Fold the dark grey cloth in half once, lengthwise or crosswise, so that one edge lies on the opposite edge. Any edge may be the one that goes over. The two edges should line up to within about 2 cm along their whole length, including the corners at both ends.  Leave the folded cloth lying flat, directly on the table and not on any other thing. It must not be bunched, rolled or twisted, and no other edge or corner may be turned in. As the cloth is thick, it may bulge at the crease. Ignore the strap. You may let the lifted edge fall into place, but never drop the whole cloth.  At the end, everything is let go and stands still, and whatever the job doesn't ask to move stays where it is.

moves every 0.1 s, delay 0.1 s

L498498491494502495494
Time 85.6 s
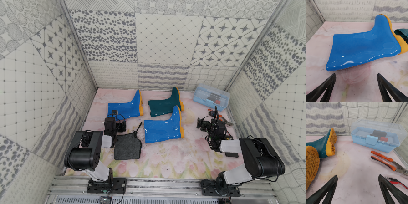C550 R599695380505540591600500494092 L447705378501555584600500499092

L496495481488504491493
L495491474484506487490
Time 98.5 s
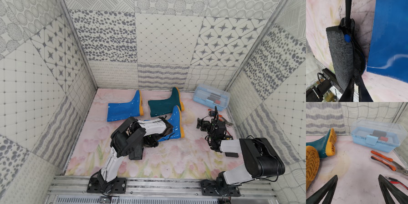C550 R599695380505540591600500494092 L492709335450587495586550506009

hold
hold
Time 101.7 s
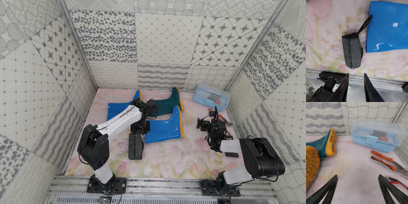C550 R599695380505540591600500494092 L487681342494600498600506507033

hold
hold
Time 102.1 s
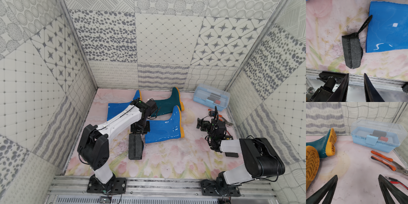C550 R599695380505540591600500494092 L488681342494600498600506507033

done
